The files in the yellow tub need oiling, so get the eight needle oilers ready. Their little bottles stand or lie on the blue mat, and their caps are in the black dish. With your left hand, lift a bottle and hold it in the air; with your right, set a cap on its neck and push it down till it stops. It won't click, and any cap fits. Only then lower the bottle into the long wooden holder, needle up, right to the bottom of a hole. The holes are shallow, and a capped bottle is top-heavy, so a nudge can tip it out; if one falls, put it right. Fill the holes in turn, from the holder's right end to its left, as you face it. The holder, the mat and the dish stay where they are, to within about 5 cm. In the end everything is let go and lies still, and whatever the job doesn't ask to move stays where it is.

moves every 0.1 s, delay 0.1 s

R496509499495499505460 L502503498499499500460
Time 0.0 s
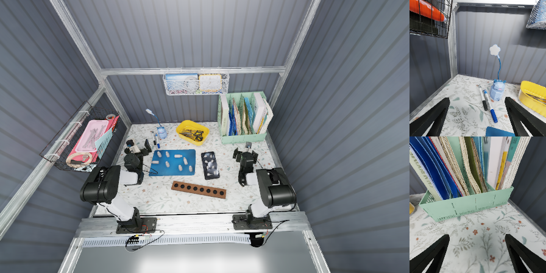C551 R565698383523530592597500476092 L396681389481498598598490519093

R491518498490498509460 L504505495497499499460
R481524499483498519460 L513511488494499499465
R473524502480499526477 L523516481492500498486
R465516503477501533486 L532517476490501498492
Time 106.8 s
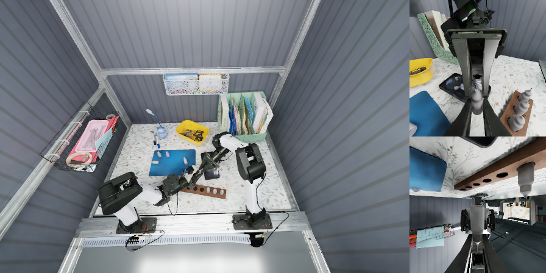C551 R492689341427544447558499419015 L494695342580518557558501418019

R501501500 L501497500
L500497501
L500497501
R501501500500499499514 L500497501
R501501500500500499513 L501497500
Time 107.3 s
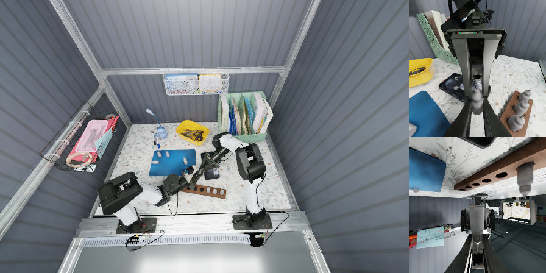C551 R492690341428544447558498419017 L494695342580517557558501418019

R500500501500500500509
R498498502
R497498501
R497498501
R504497501502498500500
R510496501502496498500
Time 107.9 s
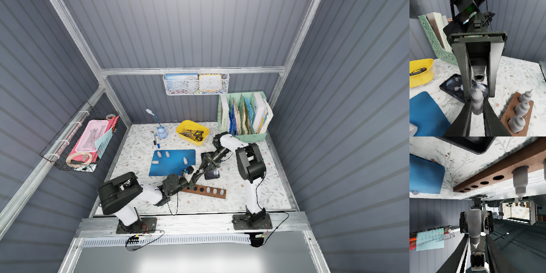C551 R493690341429545447559497419027 L494695342580517558558501419019

R520499506511489494500 L499502501499499501500
R528502510518484490500 L497504503498497502500
R531508514527479487500 L494509503494491503500
R528510516531476487500 L490521502489486506500
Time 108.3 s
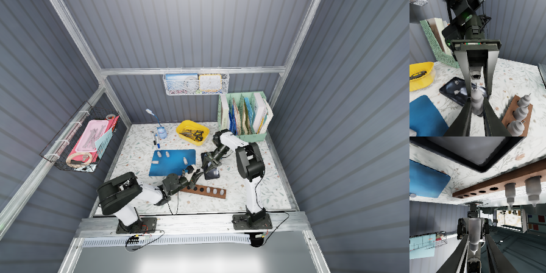C551 R498693343439558446568502426027 L495691343580512558559501419019

R523511517534475487500 L487536496484481510500
R519511520537475488500 L485548491481478513500
R514509520539475489500 L483551488481475514500
R511505522541476490500 L480551488482474514500
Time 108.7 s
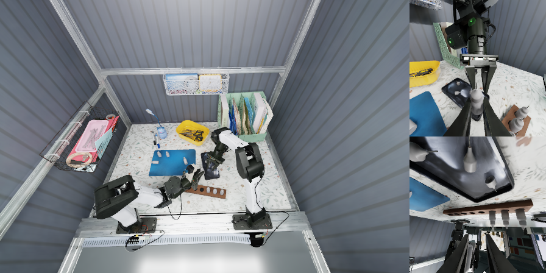C551 R506701348464581454585508447027 L496688340573512567568493427019

R511501523543478490500 L478549488485473514500
R509500525544479490500 L475546488488472514500
R507498527544481490500 L474544487492472513500
R505496530545482490500 L474544487495472513500
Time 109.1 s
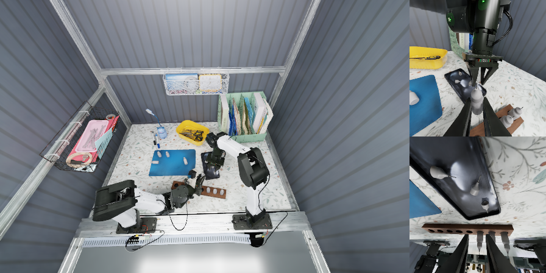C551 R511707350487597480596508473027 L497691334559518578580485443019

R503493530544484491500 L476548488498474514500
R501490528544486492500 L478549487500475515500
R498490522537488496500 L481551488501481515500
R495491516531490499500 L484551489502486516500
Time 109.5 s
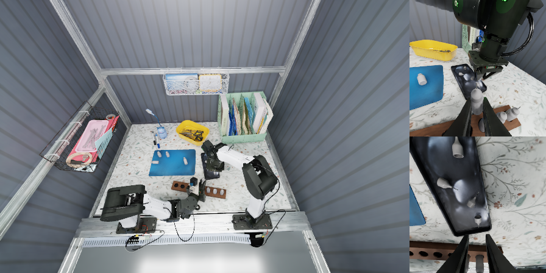C551 R515711352503599513600498494027 L498695328544518588589481459019

R493493510519494502500 L482549494501491517500
R492495505510497505500 L483545497500496518500
R490491506506498507500 L483535499499497517500
R491489506505499507500 L483531499499498516500
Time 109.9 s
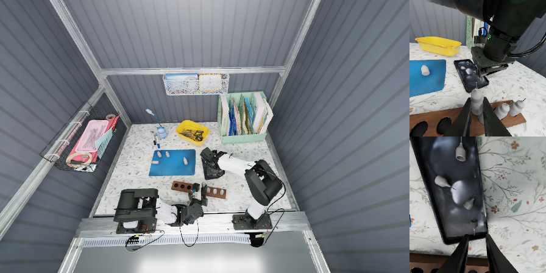C551 R516714351507596527600493500027 L498702326539518590592483464019

R491487506505499507500 L483531500499498517500
R491486506504499507500 L482532499500498517500
R491487505504499506500 L482532499500498518500
R492487505504499506500 L482532499500498518500
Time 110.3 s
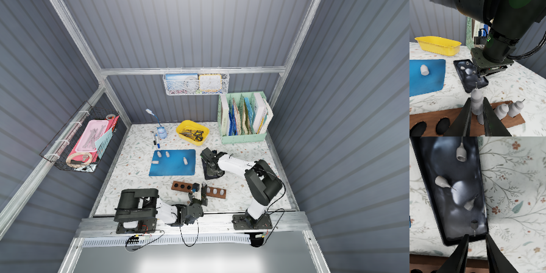C551 R516714351506596528600494501027 L499702326539518590592483464019

R492487504504499506500 L483530499499498517500
R493490503503499505500 L484524499499498515500
R495495501501500503500 L488518500499499512500
R497500499 L492512500500499508500
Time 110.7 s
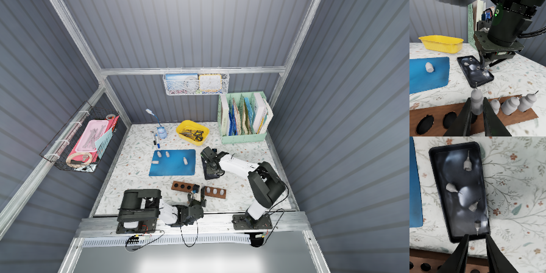C551 R514711353502595532600498501027 L496707326536522591593491466019

R498502499 L495508500500500505500
R499502499 L497504500
hold
hold
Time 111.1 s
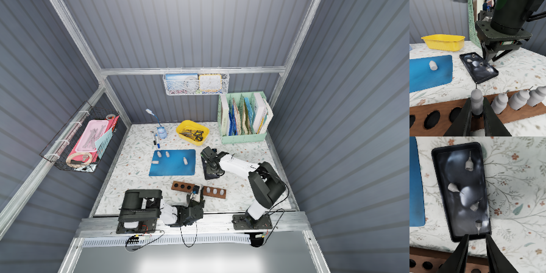C551 R514711353501595531600499501027 L494710326534524591594497466019

L501498500
L501498500
L501498500
L501498500
L501498500
L501498500
L501498500
L501498500
L501498500
hold
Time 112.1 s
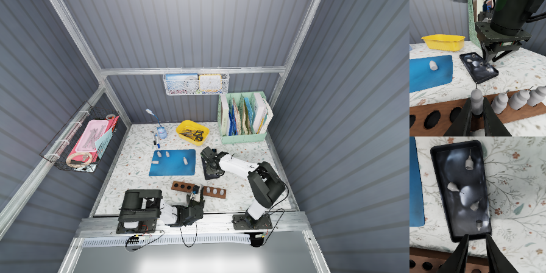C551 R514711353501595531600499501027 L494710326534524591594496466019

hold
L502500499
L503500499
L503501499500500501500
L502502499
L502505499
L501508499500500503500
L501510500499500504500
L501511500499500504500
L501511500500500504500
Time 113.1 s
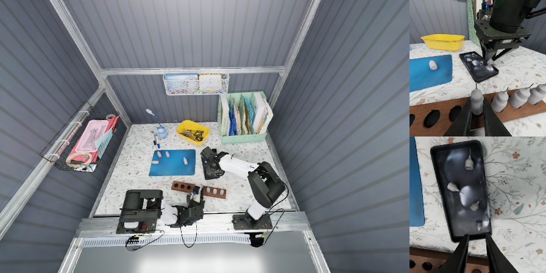C551 R514711353501595531600499501027 L494711325534524591594498466019

L502511500500500504500
L502509500
L502509500499500503500
L502507500
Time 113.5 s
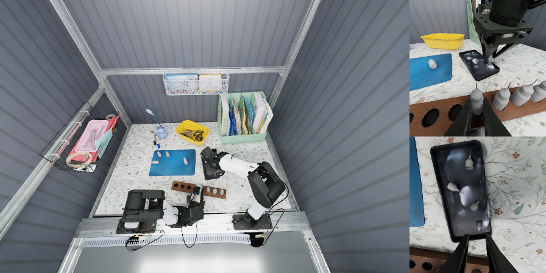C551 R514711353501595531600499501027 L494712325533525591594499466019

L502506500
L502506500
L501506500
L501505500
L501503500
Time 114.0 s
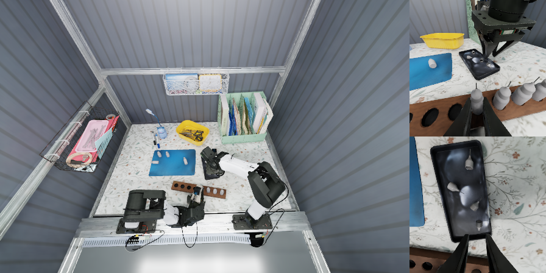C551 R514711353501595531600499501027 L494713325533526591594501466019

hold
hold
hold
hold
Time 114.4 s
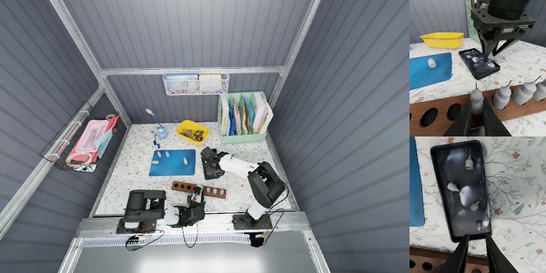C551 R514711353501595531600499501027 L494714325533526591594502466019

L500501500500500500515
L500501500500500500515
L500500500500500500510
hold
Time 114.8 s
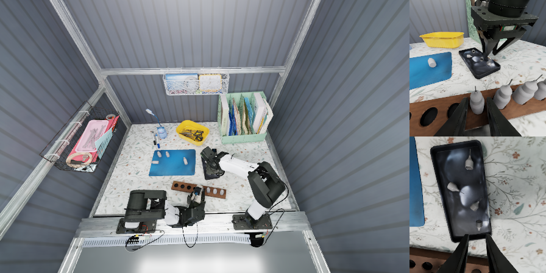C551 R514711353501595531600499501027 L494714325533527591594502466033

L501498500
hold
L499496495500502499500
L497493489500504499500
L488489475499510502508
L479484463498515503508
L472481471494515508500
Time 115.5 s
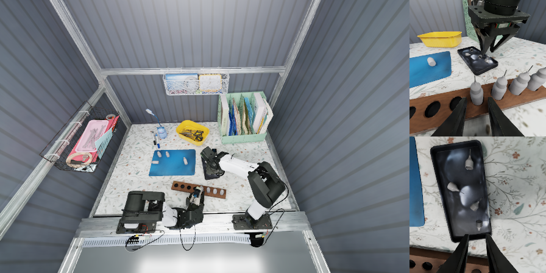C551 R514711353501595531600499501027 L492714321537528588592503460039

L471484484490513512500
L471490505487507516500
L469498517484503520500
L466508526480499523500
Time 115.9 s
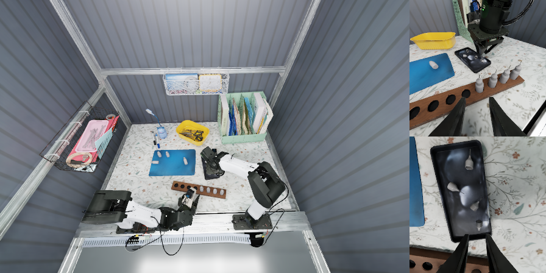C551 R514711353501595531600499501027 L486704317546537581586503450041

L469508529476498522500
L469508533471495519500
L468509535467494517500
L469508536463490514500
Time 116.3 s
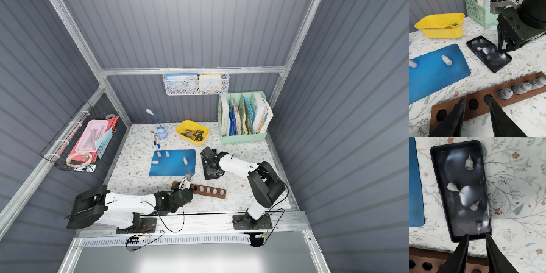C551 R514711353501595531600499501027 L477702331531560574590506457041

L472508535460488510500
L478509531459486507500
L481509526458483504500
L486508521459481501500
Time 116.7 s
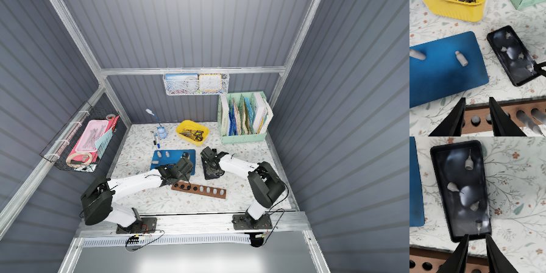C551 R514711353501595531600499501027 L470701349514584553597499474041

L489506518460479499500
L490507512461477498500
L491507509461476498500
L491509504461475498500
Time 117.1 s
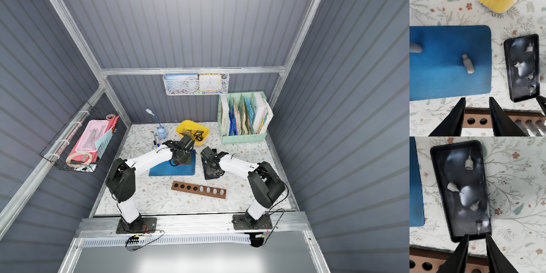C551 R514711353501595531600499501027 L469701363508597524600491499041

L491510501461474499500
L489513498463474499500
L489513496464474500500
L489513494469477500500
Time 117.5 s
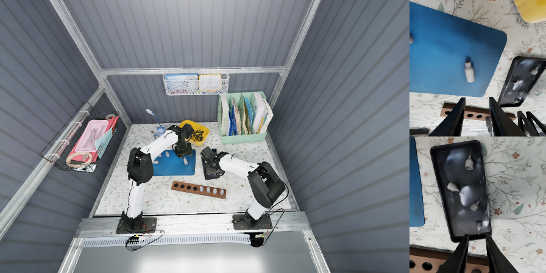C551 R514711353501595531600499501027 L469704373510599497596491528041

L490512495474480501500
L491510493482487501500
L493507495488492501500
L494503492492496501500
